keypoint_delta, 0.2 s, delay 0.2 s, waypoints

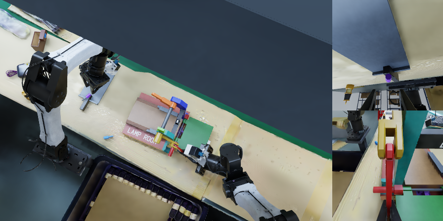R 61 975 123, -85 38 37, 39 0 92, 5. L -288 991 371, -36 86 -36, 67 -2 -74, 36. Camera 1053, 0 96 27, 100 0 0

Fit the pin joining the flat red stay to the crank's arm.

R499500499503500506500500496 L499499499500500499501501499
